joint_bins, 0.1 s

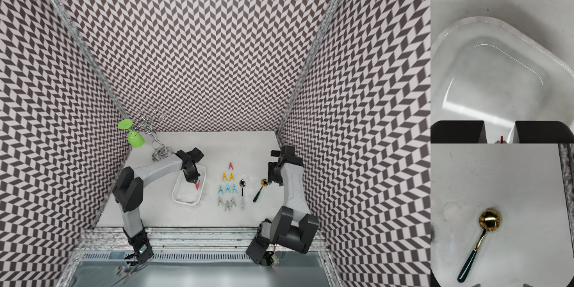R joints -68 77 66 -62 -1 -9, 228 -385 137, 28 -8 -96, -18 -98 3, 49. L joints 14 110 86 -56 -7 -61, 275 45 65, 19 -1 -98, 35 -93 8, 3. Camera -113 -88 881, 64 2 -77, 0 -100 -2

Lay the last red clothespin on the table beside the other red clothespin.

128 128 128 128 128 128 166 128 125 128 127 128 128 0
